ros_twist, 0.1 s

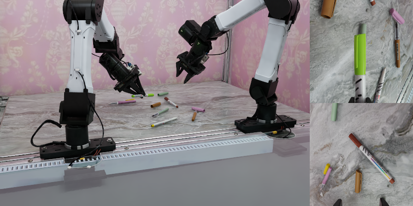R 319 -141 121, 59 18 -79, -63 -51 -58, 35. L 273 42 80, -17 -66 -73, -50 -58 64, 9. Camera -898 383 376, 91 -31 -26, -32 -95 0

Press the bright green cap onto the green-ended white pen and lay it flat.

right_twist: {linear: {x: -0.097, y: -0.053, z: -0.012}, angular: {x: -0.58, y: 0.20, z: 0.15}}
right_gripper: {position: 0.036}
left_twist: {linear: {x: 0.007, y: 0.112, z: 0.012}, angular: {x: 0.33, y: -0.30, z: 0.53}}
left_gripper: {position: 0.000}
